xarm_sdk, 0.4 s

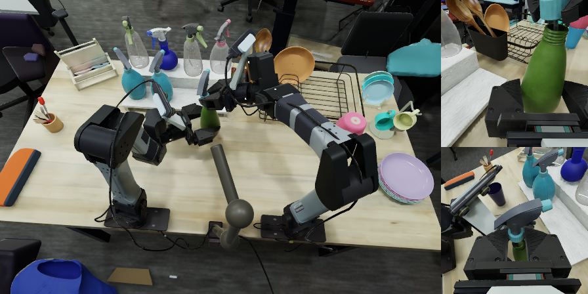R 327 56 253, 25 87 -42, 91 -35 -20, 28. L 326 33 131, 50 -86 -9, -87 -50 1, 66. Camera -186 -20 849, 49 2 -87, 7 -100 1
right.set_servo_cartesian([326.8, 55.7, 253.2, -154.4, -62.3, 45.7])
right.set_gripper_position(256)
left.set_servo_cartesian([326.4, 33.4, 131.3, 172.6, -84.7, -52.6])
left.set_gripper_position(600)

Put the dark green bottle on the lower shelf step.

right.set_servo_cartesian([327.0, 53.1, 249.7, -154.3, -61.7, 45.7])
right.set_gripper_position(0)
left.set_servo_cartesian([326.5, 33.3, 131.3, 172.8, -84.7, -52.7])
left.set_gripper_position(234)
